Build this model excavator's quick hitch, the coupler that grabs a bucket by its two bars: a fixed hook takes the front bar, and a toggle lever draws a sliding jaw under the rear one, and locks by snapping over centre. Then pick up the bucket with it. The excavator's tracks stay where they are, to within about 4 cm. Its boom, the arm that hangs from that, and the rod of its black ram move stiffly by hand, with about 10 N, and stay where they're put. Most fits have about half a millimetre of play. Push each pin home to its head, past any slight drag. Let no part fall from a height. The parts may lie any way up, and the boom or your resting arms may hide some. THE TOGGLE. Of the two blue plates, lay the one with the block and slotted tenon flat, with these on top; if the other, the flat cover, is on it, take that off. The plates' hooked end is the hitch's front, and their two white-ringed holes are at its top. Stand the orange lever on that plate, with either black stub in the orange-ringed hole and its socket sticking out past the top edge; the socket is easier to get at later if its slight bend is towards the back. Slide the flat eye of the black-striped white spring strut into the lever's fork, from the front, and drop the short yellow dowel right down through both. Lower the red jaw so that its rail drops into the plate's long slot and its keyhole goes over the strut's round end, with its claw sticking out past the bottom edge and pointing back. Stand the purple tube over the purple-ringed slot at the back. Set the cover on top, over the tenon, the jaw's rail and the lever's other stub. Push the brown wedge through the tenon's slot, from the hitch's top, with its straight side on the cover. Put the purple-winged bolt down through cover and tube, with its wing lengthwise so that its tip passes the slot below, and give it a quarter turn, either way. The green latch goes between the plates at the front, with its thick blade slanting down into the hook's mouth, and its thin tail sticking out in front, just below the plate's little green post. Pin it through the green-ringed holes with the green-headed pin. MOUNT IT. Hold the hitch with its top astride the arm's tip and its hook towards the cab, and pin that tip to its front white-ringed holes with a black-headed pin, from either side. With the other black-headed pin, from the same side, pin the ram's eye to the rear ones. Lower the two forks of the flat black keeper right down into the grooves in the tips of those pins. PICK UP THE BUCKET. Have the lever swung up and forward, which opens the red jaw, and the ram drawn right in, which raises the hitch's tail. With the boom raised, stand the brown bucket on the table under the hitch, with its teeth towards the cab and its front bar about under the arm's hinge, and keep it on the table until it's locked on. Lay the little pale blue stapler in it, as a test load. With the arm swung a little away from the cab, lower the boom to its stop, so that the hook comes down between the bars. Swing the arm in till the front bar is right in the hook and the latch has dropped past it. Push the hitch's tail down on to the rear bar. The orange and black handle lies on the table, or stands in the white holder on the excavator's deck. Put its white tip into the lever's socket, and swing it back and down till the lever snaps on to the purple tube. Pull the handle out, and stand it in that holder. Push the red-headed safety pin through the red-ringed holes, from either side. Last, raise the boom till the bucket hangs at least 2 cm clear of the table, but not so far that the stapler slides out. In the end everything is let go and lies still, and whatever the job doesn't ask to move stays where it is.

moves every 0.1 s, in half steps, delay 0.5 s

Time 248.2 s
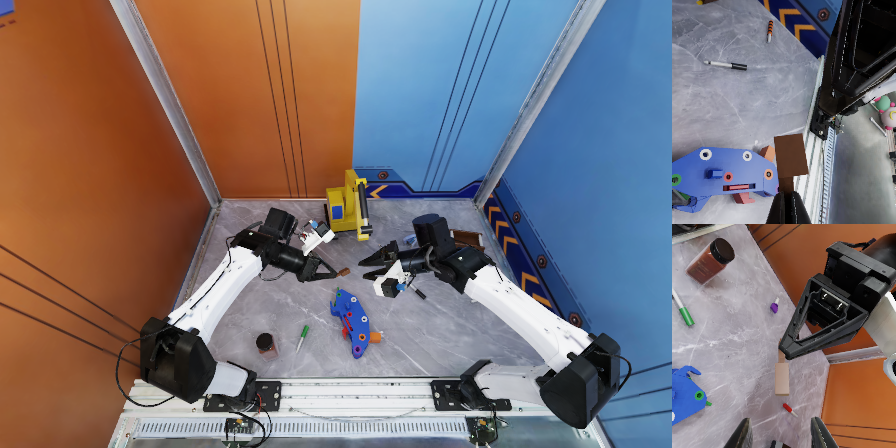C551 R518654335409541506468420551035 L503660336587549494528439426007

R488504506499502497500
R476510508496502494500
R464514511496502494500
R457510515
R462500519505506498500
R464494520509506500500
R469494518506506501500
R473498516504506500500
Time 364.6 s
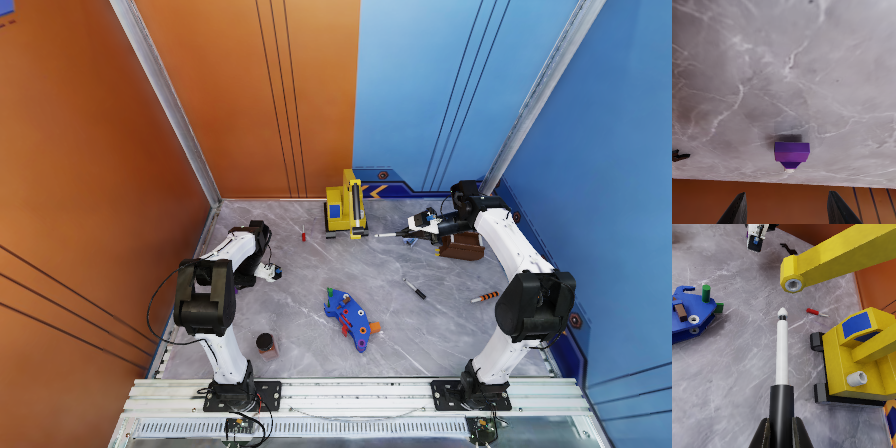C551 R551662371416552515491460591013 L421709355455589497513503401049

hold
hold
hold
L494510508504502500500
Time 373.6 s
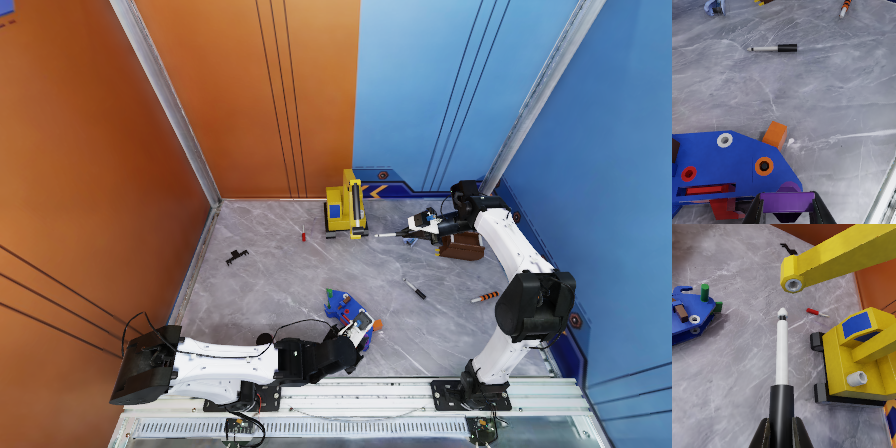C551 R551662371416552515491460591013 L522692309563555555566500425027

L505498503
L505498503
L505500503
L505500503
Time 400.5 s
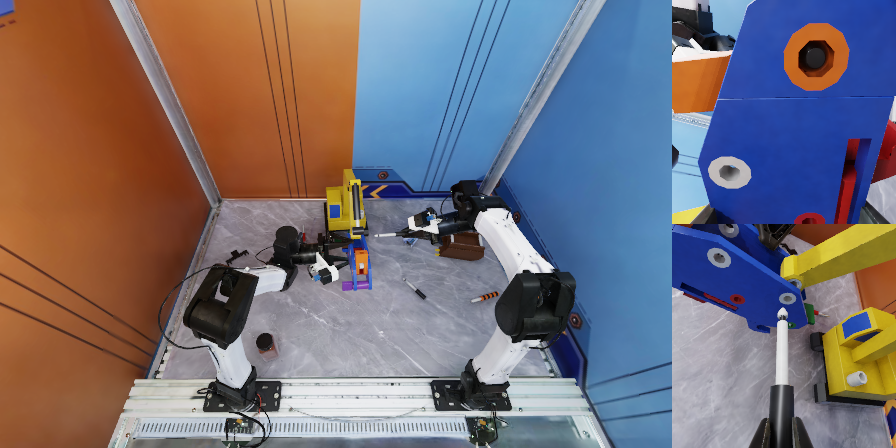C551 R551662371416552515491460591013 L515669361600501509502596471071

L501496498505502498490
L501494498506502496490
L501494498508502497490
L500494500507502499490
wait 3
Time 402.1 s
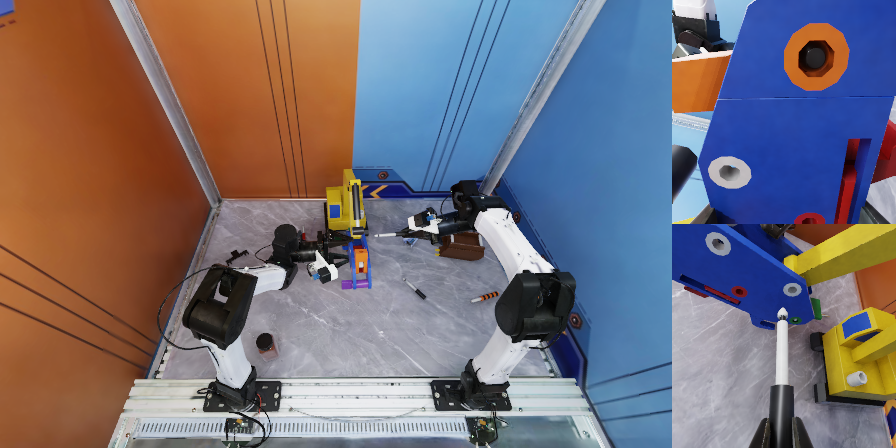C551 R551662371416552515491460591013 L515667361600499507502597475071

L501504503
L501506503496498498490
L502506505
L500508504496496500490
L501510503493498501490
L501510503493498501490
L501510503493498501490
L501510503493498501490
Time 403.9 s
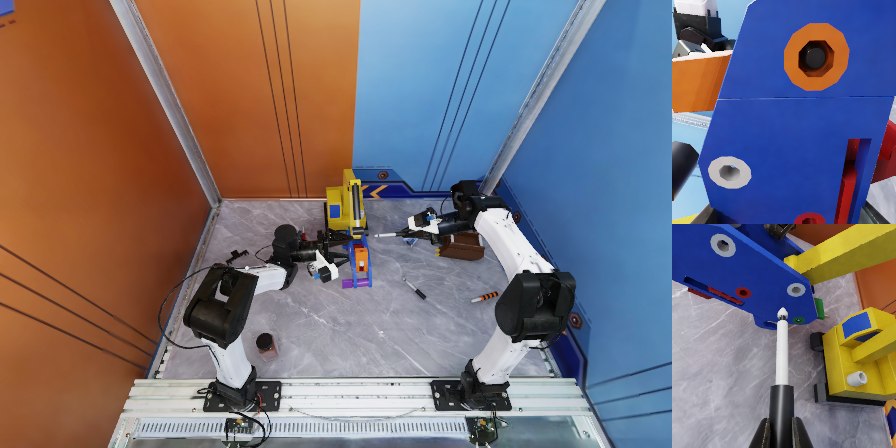C551 R551662371416552515491460591013 L515667362600499509503597475071

L499504497
L500504496
L499504497
hold
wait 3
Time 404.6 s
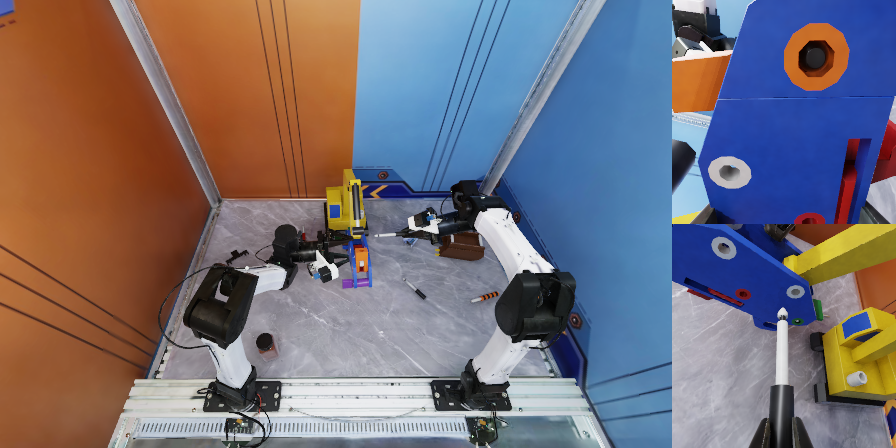C551 R551662371416552515491460591013 L515667362600499509503597474071

R496500505
R491502509
R486502511501500503490
R482504514
R480508515
R478512514
R478514514498500504490
R478518514
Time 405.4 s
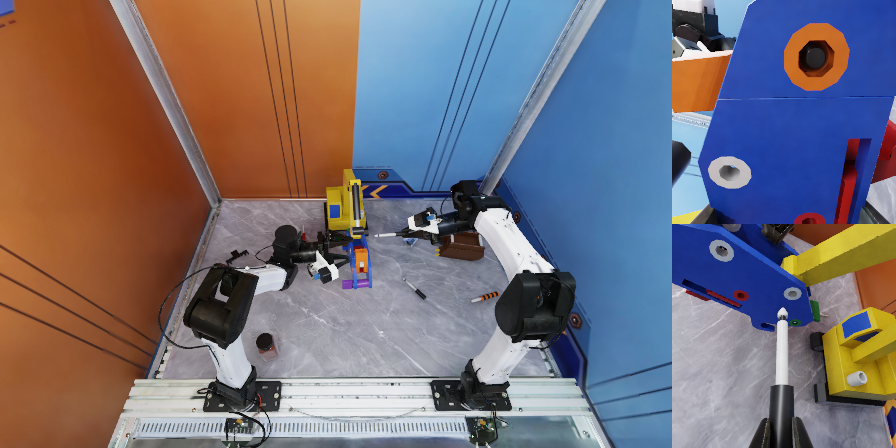C551 R551662371416552515492460591013 L515668361600499509503596473071

R481522513
R481524511495500502490
R487524509495500502490
R492522507
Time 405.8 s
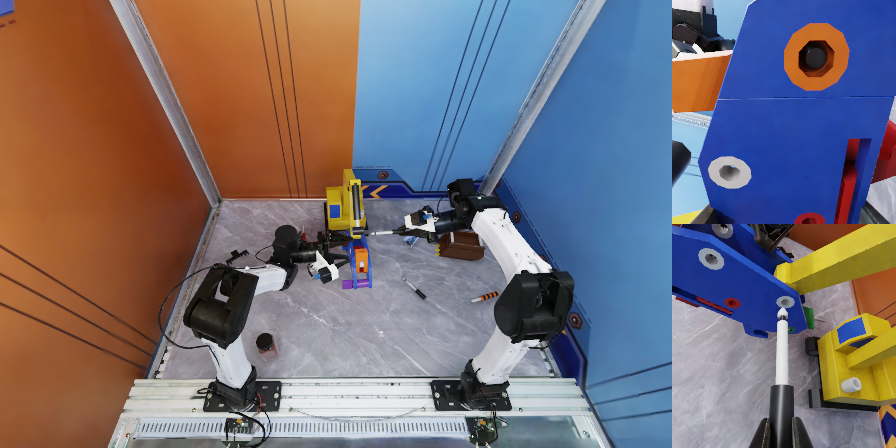C551 R548661373415551516492458590013 L515668361600499509503596473071

R495518506
R496516505
R496516505
R496516503
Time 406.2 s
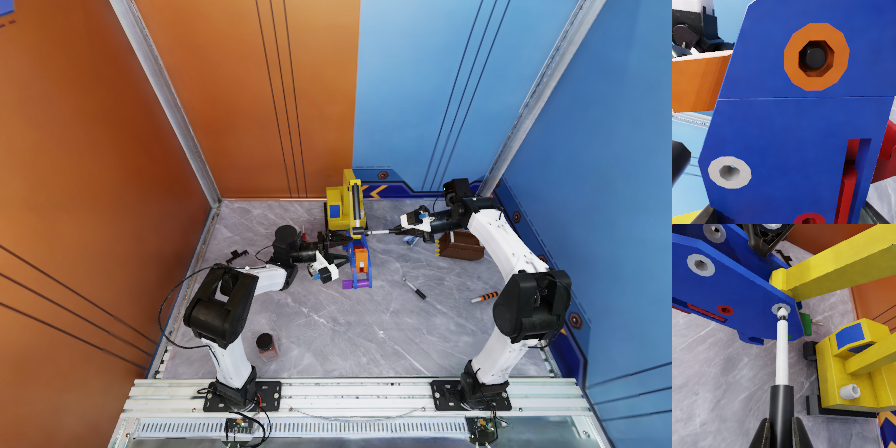C551 R545661373415550516492457590013 L515668361600499509503596473071

R496510503
hold
hold
hold
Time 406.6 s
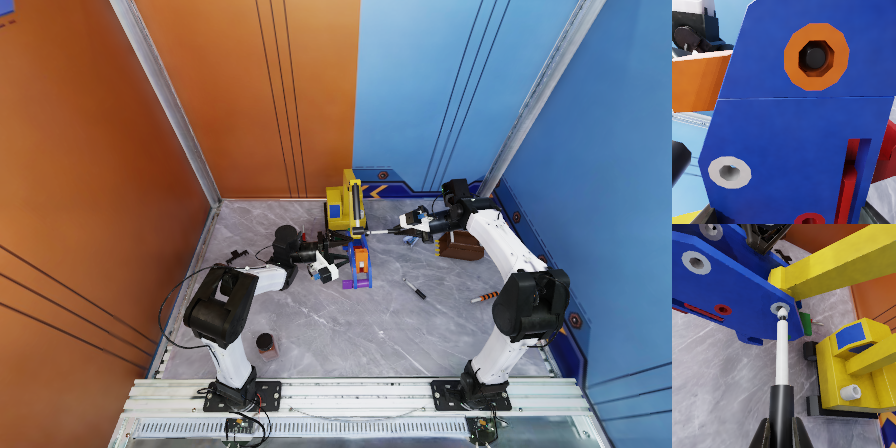C551 R545662374415550516492458590013 L515668361600499509503596473071

hold
R499496497
R500494496
R500494496
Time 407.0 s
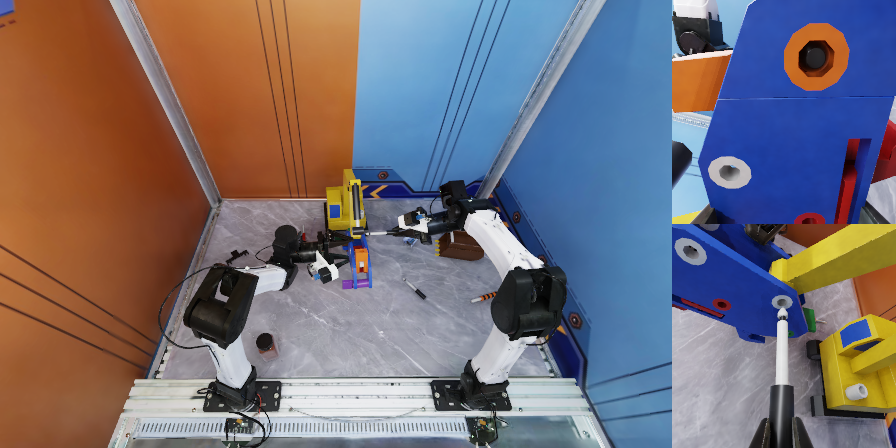C551 R544664374415550515492460591013 L515668361600499509503596474071

R500494496
R500494496
R500494496
R500494496
R500494496
R500494496
R500494496
R500494496
R500494496
R501494498
R501494498
R501494498
R500494500
R500494500
hold
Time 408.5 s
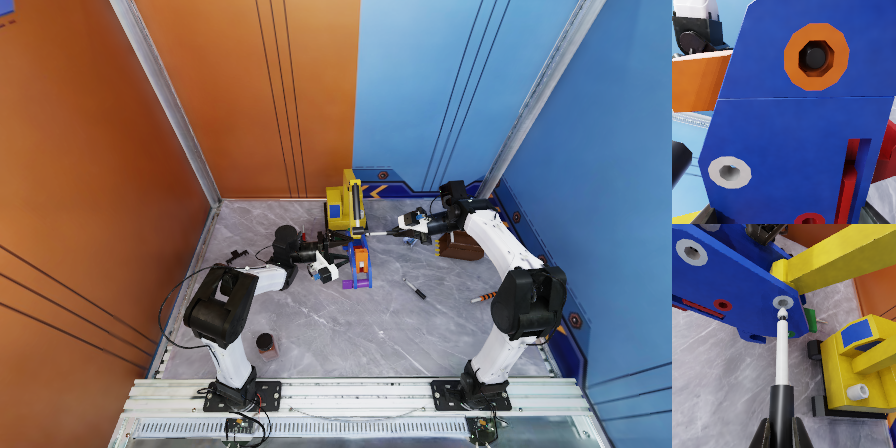C551 R544664374415550514492460591013 L515668361600499509503596474071

hold
hold
R499500502
R496500503
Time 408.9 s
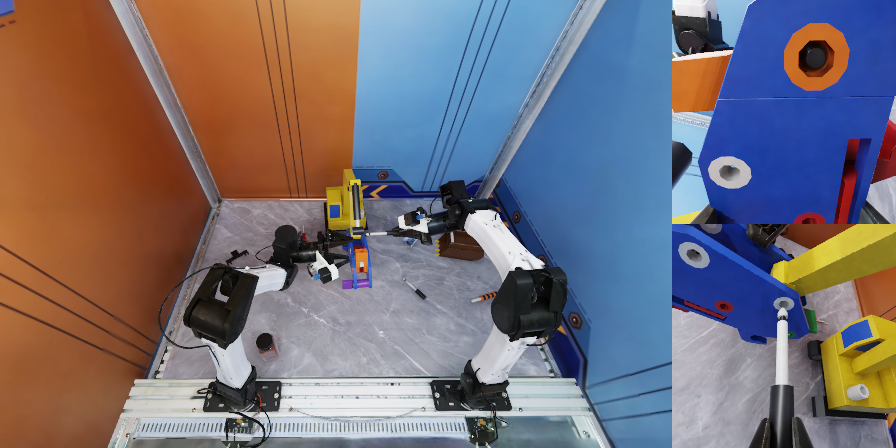C551 R544664374415550515492460591013 L515668361600499509503596474071

R494502504
R491502505
R491504505
R492504507
R492506507
R492508507
R493508505
R492510503
R492510503
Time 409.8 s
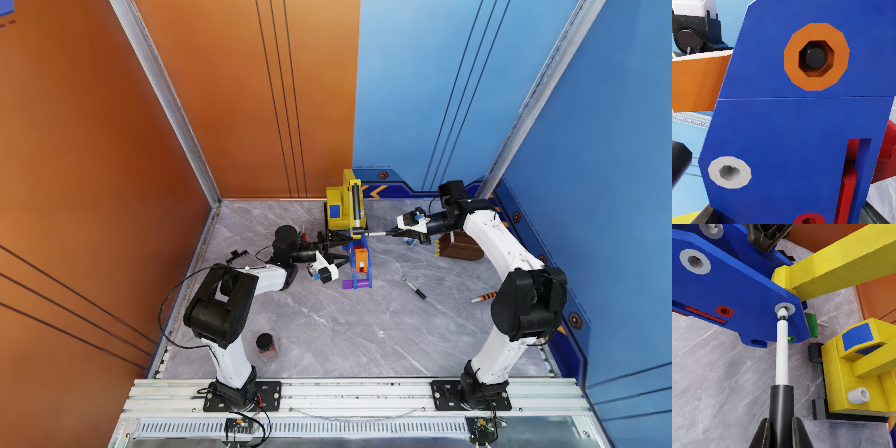C551 R543663374414550514492460591013 L515668361600499509503596474071

R493508501
R495508502
R495508502
R492508503
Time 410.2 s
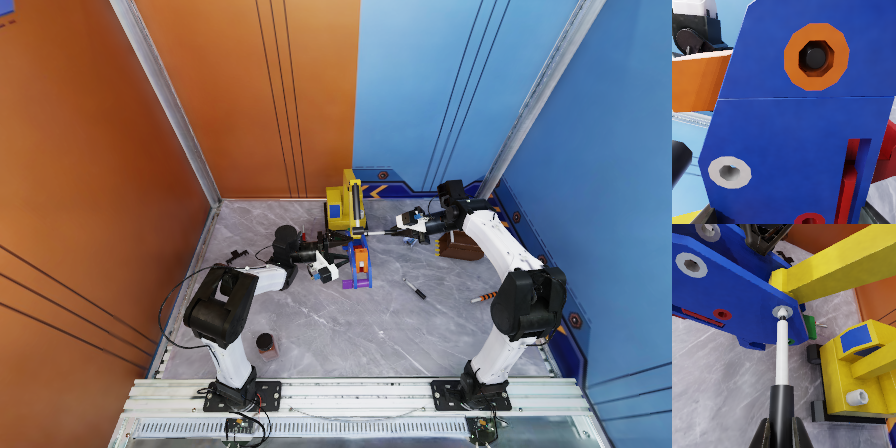C551 R543663374414549514492460591013 L515668362600499509503596474071

R490508502
R488508503
R486508502
R484508501
R484508501
R492506503498500499490
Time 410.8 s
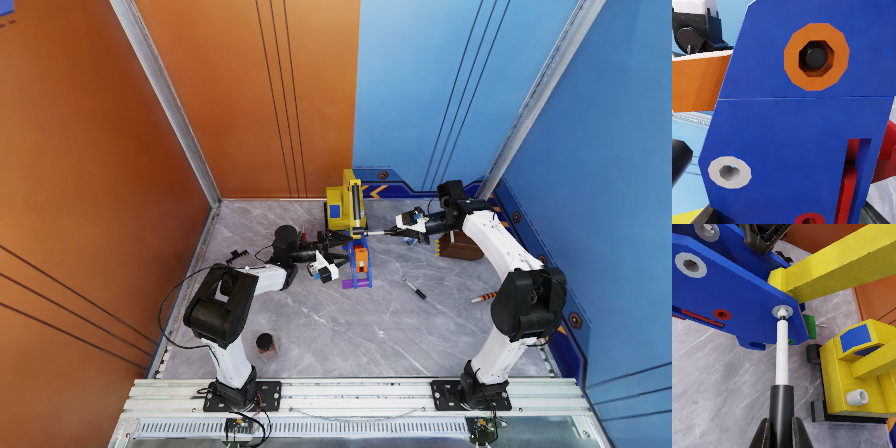C551 R543663374414549515493460591013 L515668362600499509503596474071

R498506504
R501506503
R501506503
R500506504
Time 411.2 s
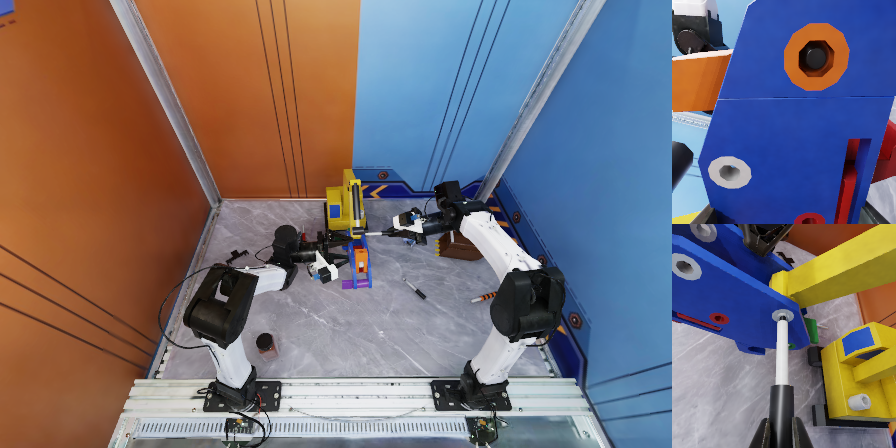C551 R540664374414549514492460591013 L515667361600499508503597474071

R498506504
R498506504
R500506504
R501506503
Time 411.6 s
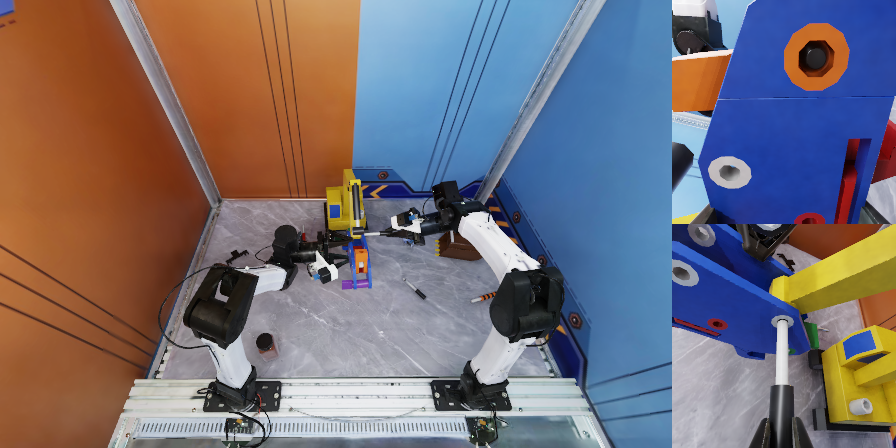C551 R539664374414549514492460591013 L515667361600499508503597474071

R501506503
R501506503
R501506503
R501506503
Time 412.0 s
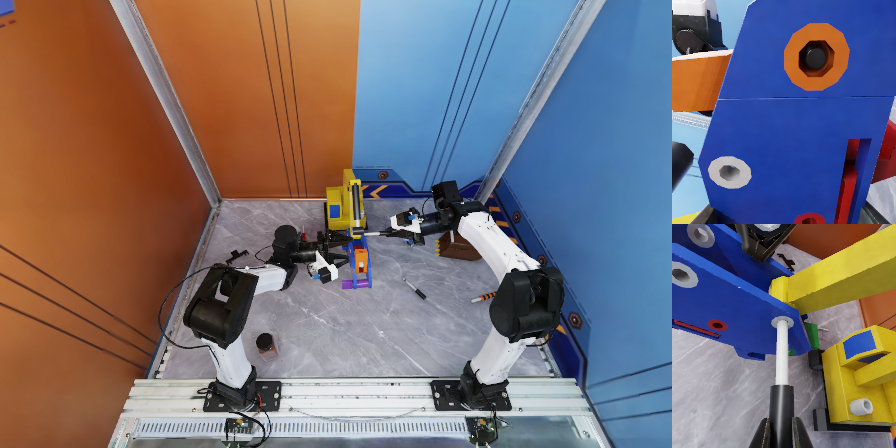C551 R539664374414549514492460591013 L515667361600499508503597474071

R501506503
R501506503
R501506503
R501506503
R501506503
R501504503
R496500498500498500507
R492496494501496503500
R488492492501494503500
R485492490500494504500
R477490487499492506500
R472488484498490508500
R470488483498492508500
R470488483497492507500
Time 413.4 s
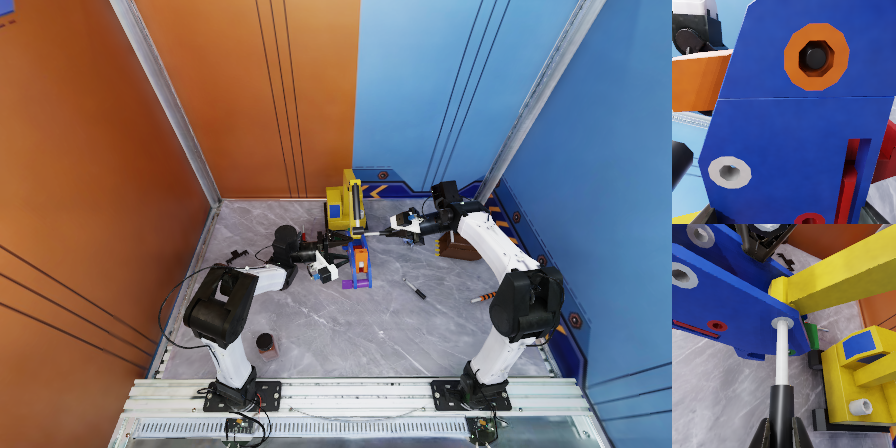C551 R539664374414549514492460591014 L515667361600499509503597474071

R473488483497492507500
R475488483497494507500
R475490483497494507500
R473490483497494507500
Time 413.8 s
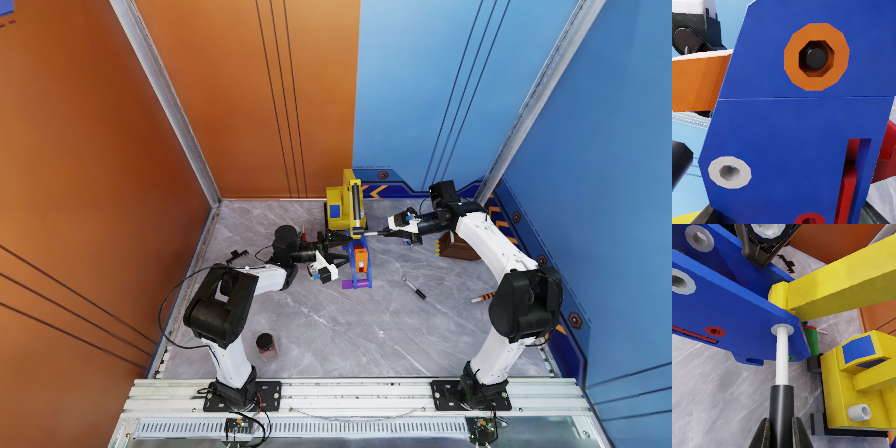C551 R537664374414549514491458590014 L515667361600499509503596474071

R473490483497494505500
R473488483499494506500
R470488483499492506500
R468488483502492505500
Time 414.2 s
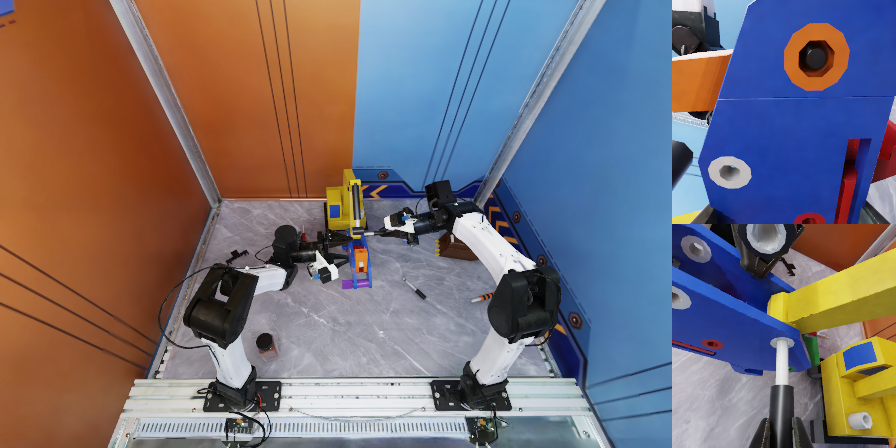C551 R534664374414549513490458590014 L515668361600499509503596474071

R464488483502492505500
R462488482504492506500
R459488483504492506500
R457488484505492504500
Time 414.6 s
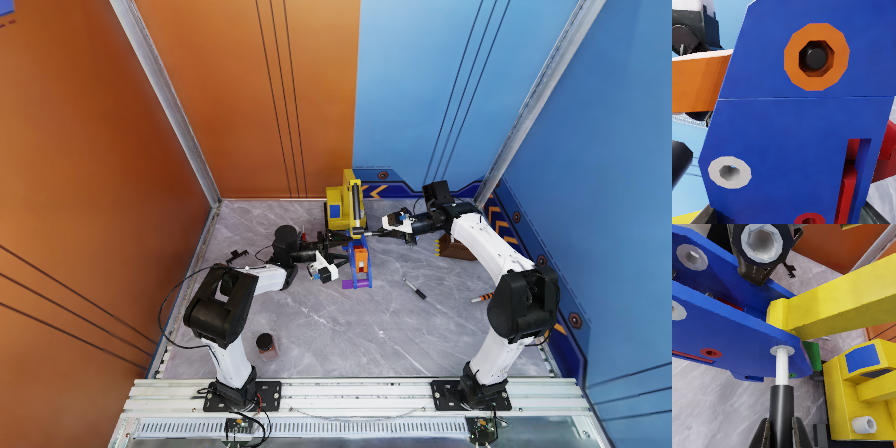C551 R533664373414549513491460591014 L515668361600499509503596474071

R453488482505490504500
R451488483506490505500
R449488482506490505500
R449488482506490505500
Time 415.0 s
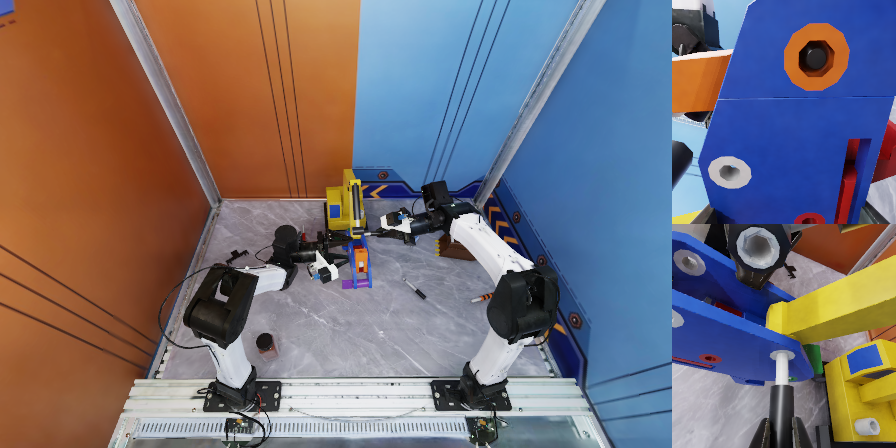C551 R532664373414549513492461592014 L515668361600499509503596474071

R459488485504490506500
R480492486499494506500
R481490484499492506500
R481490484499492506500
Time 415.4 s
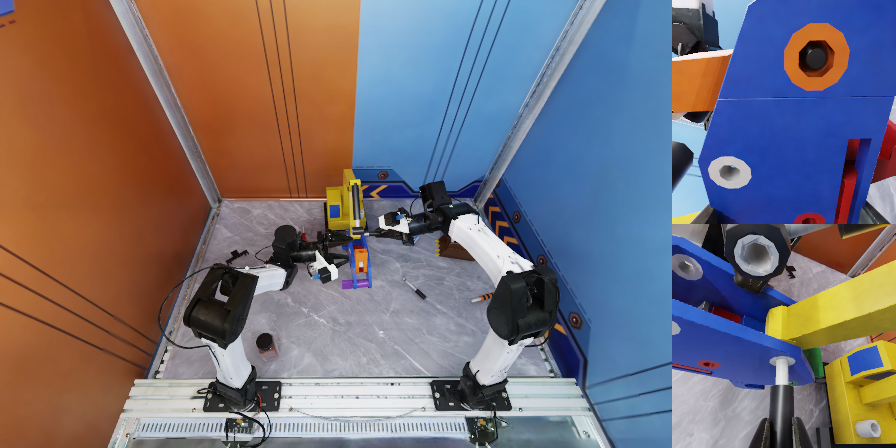C551 R531664373414549513492462592014 L515667361600499509503597474071

R480490486501492507500
R481492484499492506500
R480492486499492506500
R482492487501492507500
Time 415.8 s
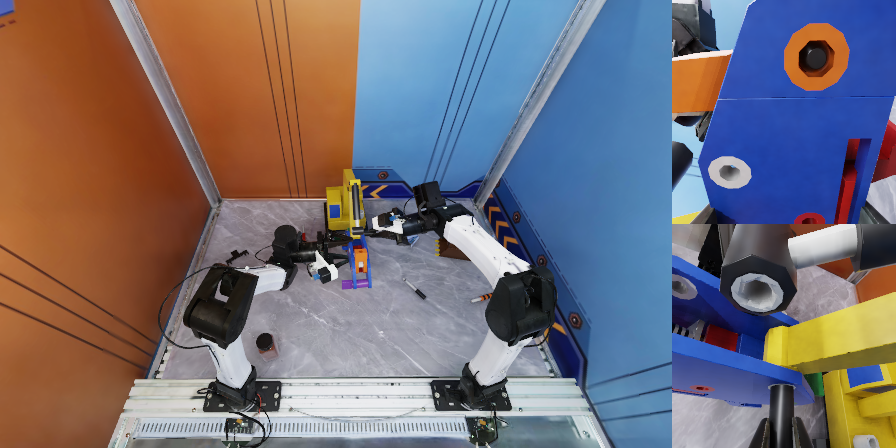C551 R527663373414549513491459591014 L515668361600499508503597474071

R482492487501492507500
R480492486501492507500
R482492487502492505500
R482492487502492505500
R482492487502492505500
R482490487502492505500
R482492487502492505500
R487494489501494503490
R492498494500498500490
R495498496
R499500497500500500490
R499498497500500500527
R497500496500500500527
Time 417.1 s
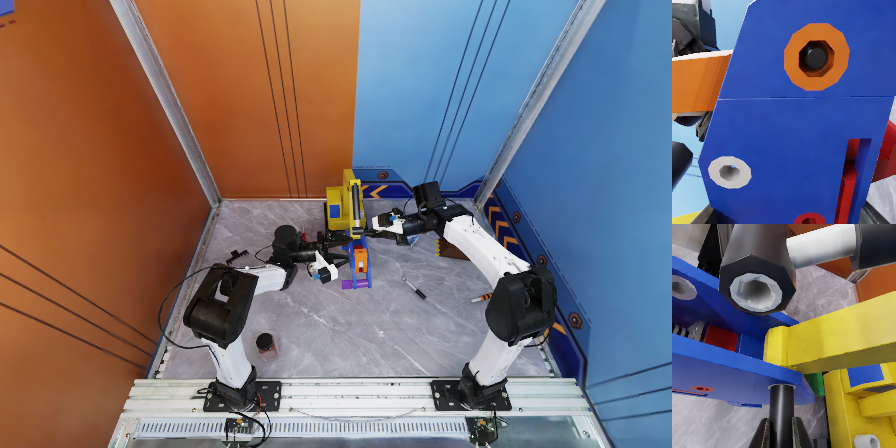C551 R527663373414549513491460591014 L515668361600499508503597474071

R499500497500500500521
R511498505
R517496510
R517496510
R523494502500502500500
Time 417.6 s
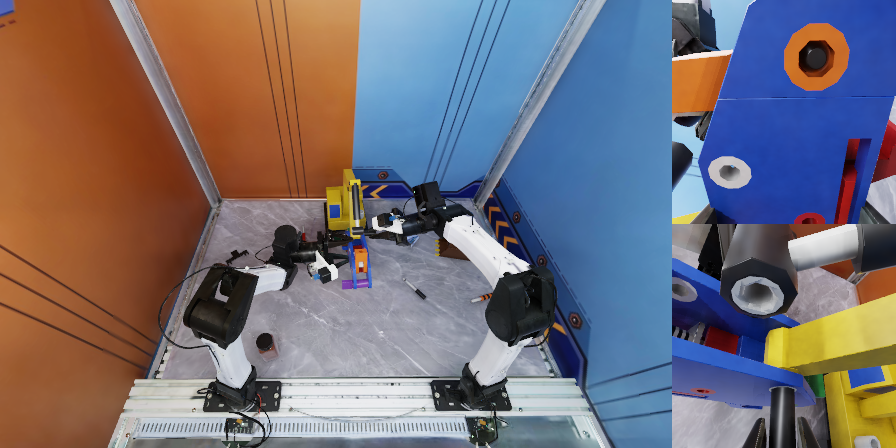C551 R526663372414549512490460591029 L515668361600499509503597474071

R531492495498500499500
R547482494498502499500
R560468491499502497500
R578482495495520496500
R591496499492534494500
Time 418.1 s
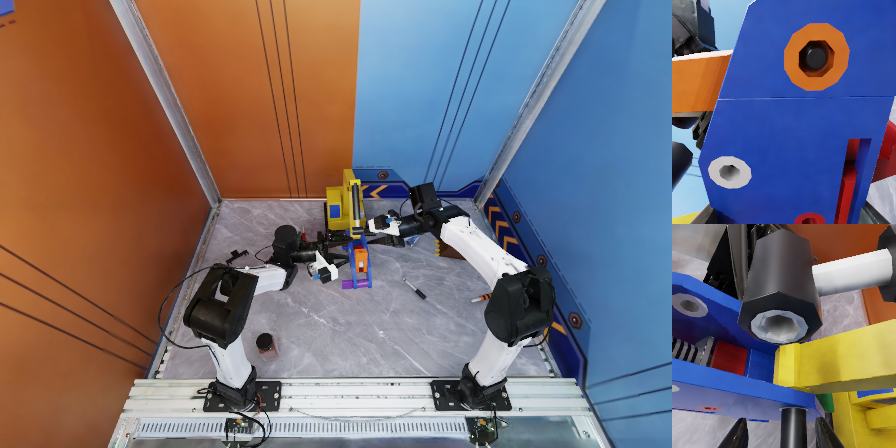C551 R524664371413549511489460591039 L515668361600499509503597474071

R597528487485546490500
R601558484479554488500
R603580480476560486495
R604584481476564486495
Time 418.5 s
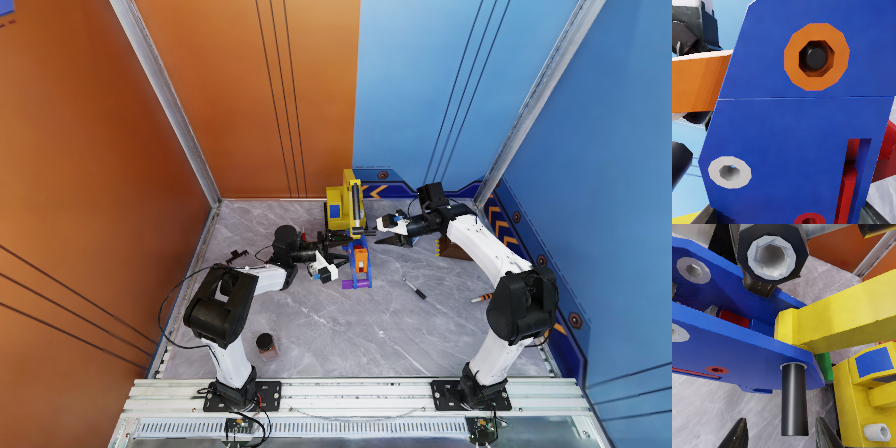C551 R532665372415550512492464593039 L515668361600499509503597474071

R603584479477566487495
R602582478480566486500
R599586470481568489500
R599588465483568490500
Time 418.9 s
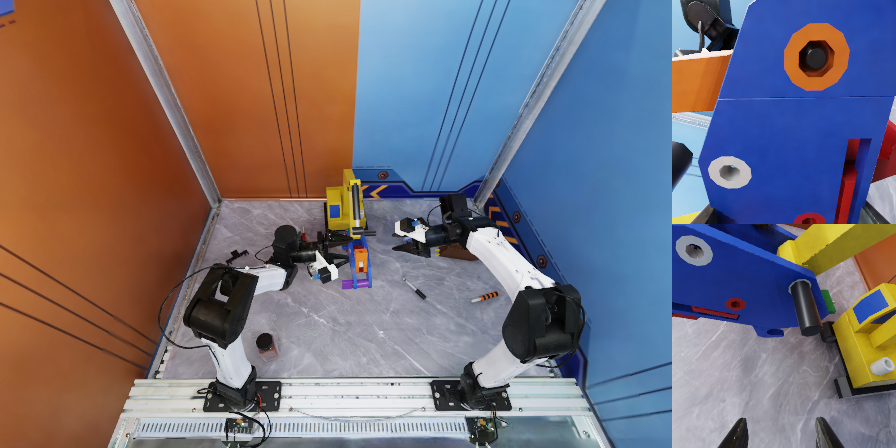C551 R546670367420554524511474596039 L515668361600499509503597474071

R593588458483566490500
R590586457485564490500
R574574462488554492495
R563566466491548491495
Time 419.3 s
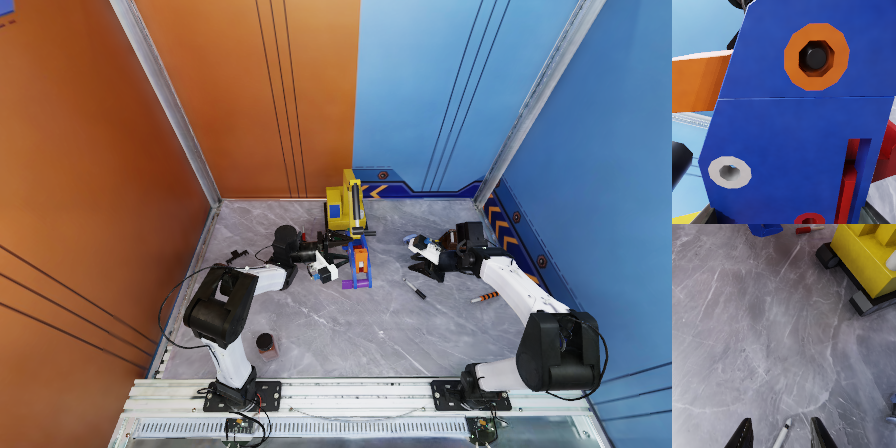C551 R561686359432563537539489591034 L515668361600499509503597474071

R547544480495534491500
R536528489499524493500
R527510504502516492500
R521502508503510493500
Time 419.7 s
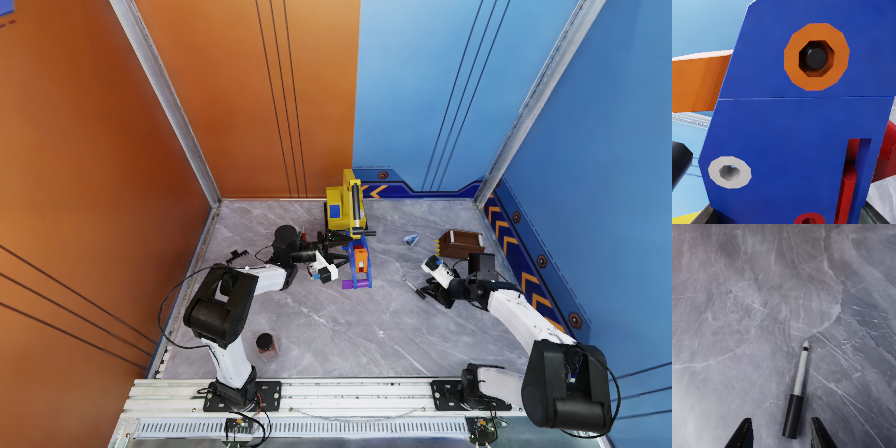C551 R573702348446570546565500576033 L515668361600499509503597474071

R517500510504506491500
R515500510504506491500
R514500507504504491500
R514500507503504493500
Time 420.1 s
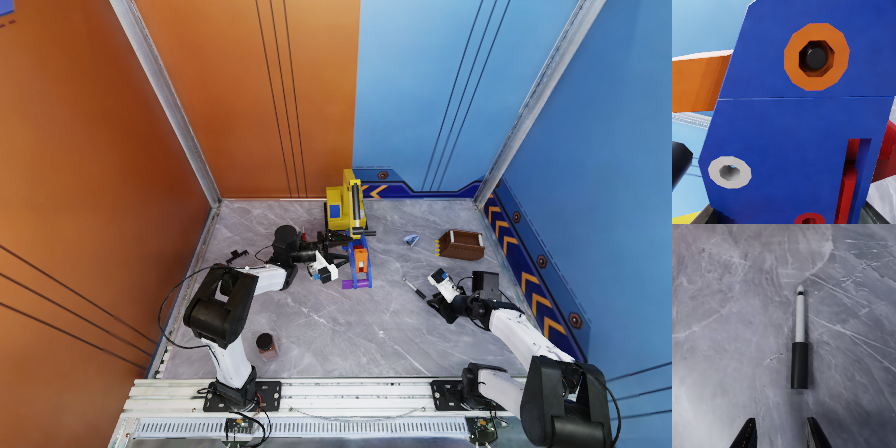C551 R577710342454573550576504565029 L515668361600499509503597474071

R511500505501504494500
R509502504
R505500503
hold
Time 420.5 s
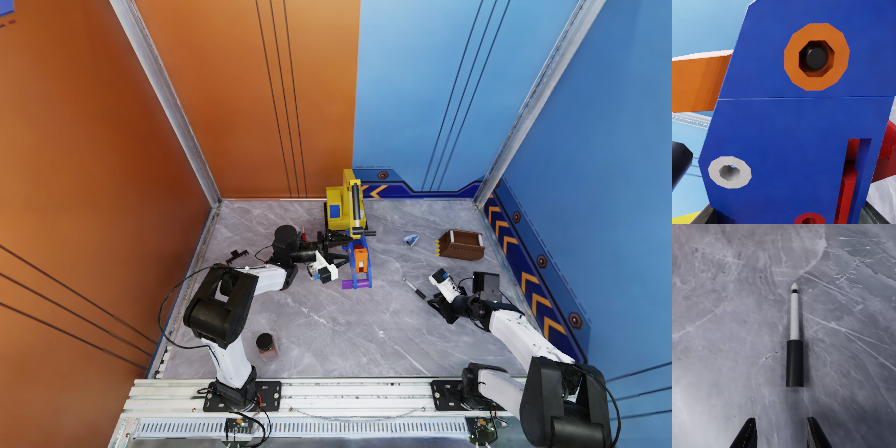C551 R578710343455573551577503564029 L515668361600499509503597474071

hold
hold
hold
R499496520509502500500
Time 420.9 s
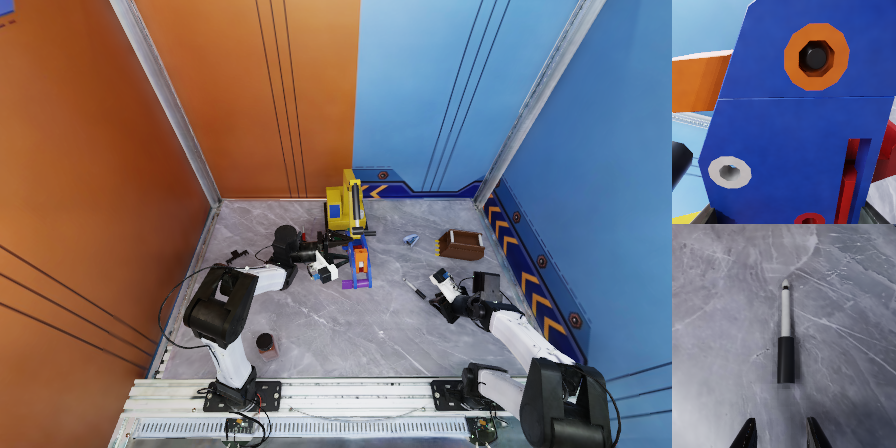C551 R580710343458574552578500562029 L515668361600499509503597474071

R497496539513504500500
R487518540511504501500
R476540531502500501500
R474544523
R478536523
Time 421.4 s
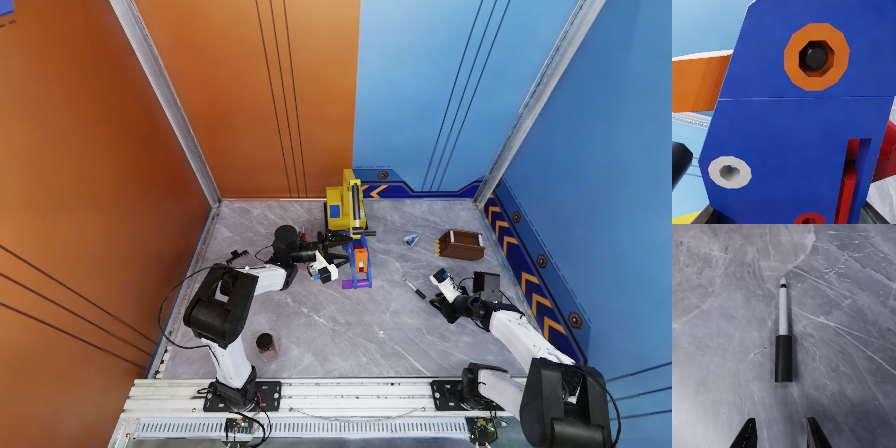C551 R580710344459574553578500562029 L515668361600499509503597474071

R484526519502500501500
R484526510497500501500
R488520501
R492512498
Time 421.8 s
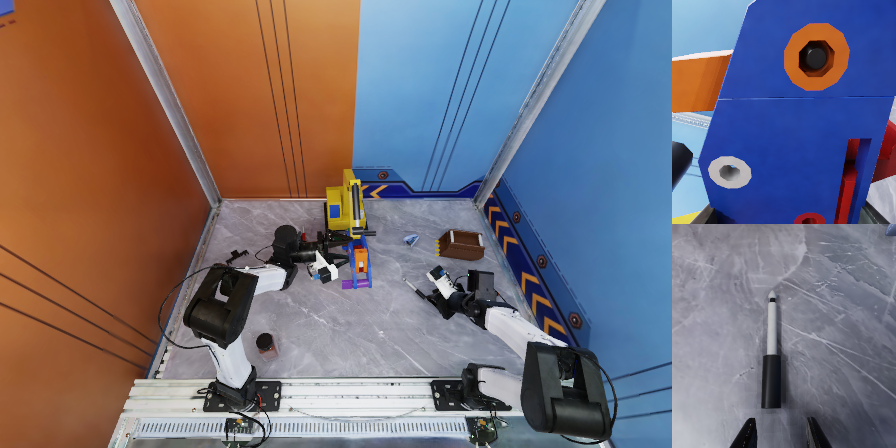C551 R579713348459573555579498561029 L515668361600499509503597474071

R496506498
R495508497
R495508496
R495508496
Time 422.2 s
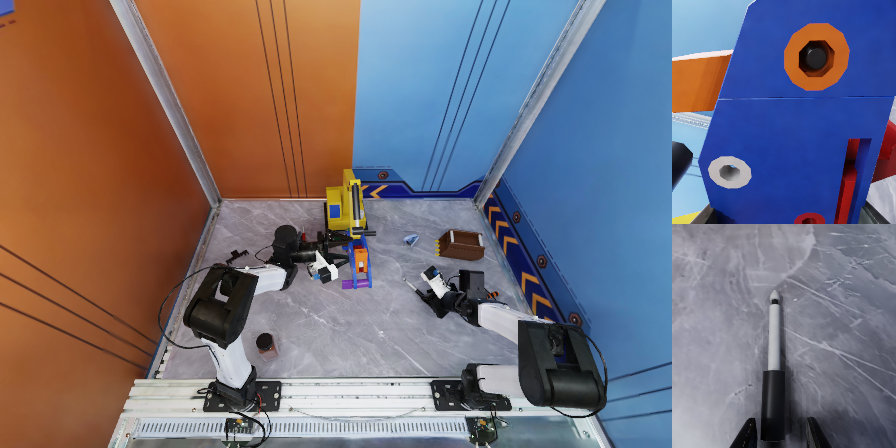C551 R576718350459574553579499562029 L515668361600499509503597474071

R496508494
R496508494
R497504496
hold
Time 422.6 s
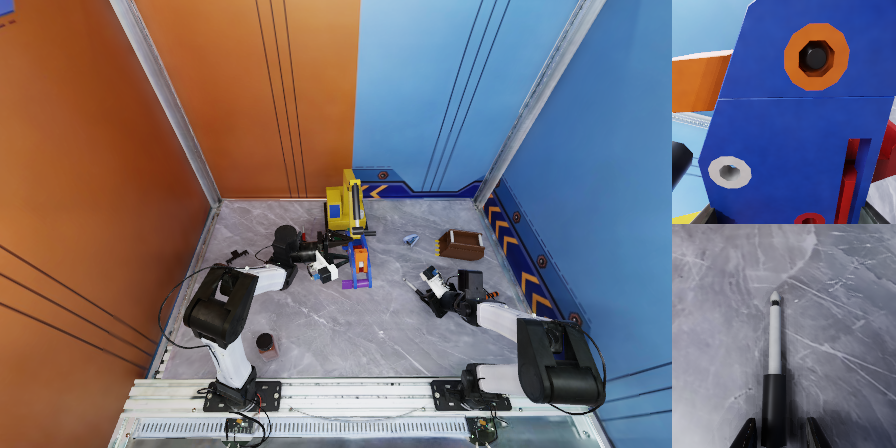C551 R576718351459574554579499562029 L515668361600499509503597474071

hold
hold
R500500500500500500471
R500500500500500500471
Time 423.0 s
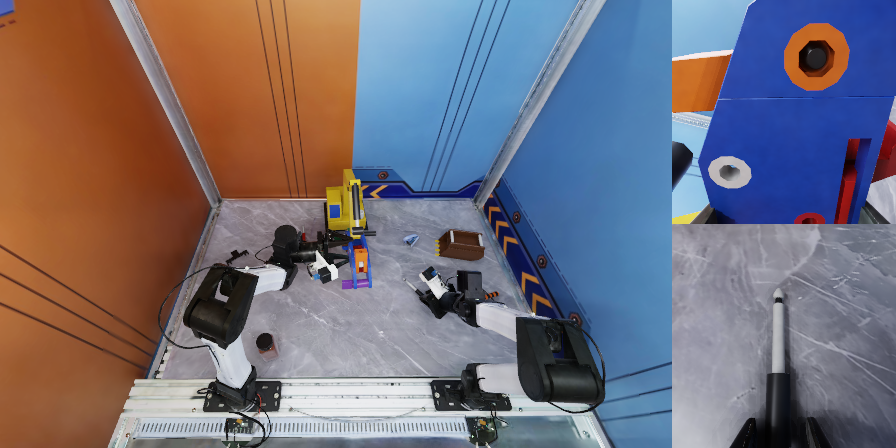C551 R575719350459574553579500562029 L515668361600499509503597474071

R500500500500500500488
R500500500500500500488
R500500500500500500488
R499494488496498500490
